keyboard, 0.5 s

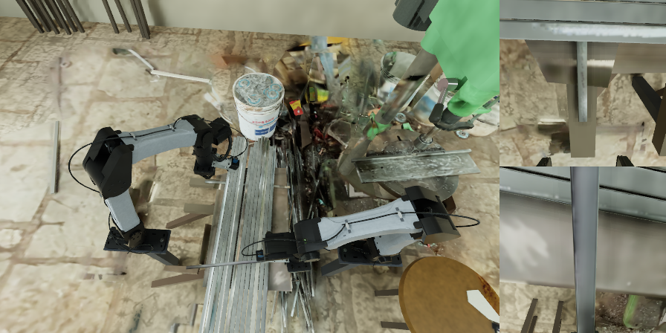R 151 787 135, 2 100 0, -9 0 100, 8. L -133 766 428, -1 100 -1, -7 -1 -100, 40. Camera 850, 2 86 51, 100 -2 0

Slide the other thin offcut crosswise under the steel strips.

R> d21 s35 q8 x8
